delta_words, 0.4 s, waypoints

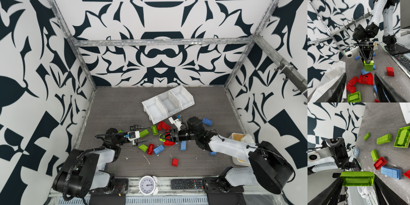R 51 717 309, -94 33 4, 33 90 27, 63. L -33 677 312, 99 -4 16, 16 36 -92, 63. Camera 884, 0 79 61, 100 1 0

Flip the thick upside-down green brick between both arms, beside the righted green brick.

R right 6 up 39 near 8 tipaway 6 ccw 4 tipleft 13 close 11 L right 29 up 5 near 12 tipaway 1 cw 7
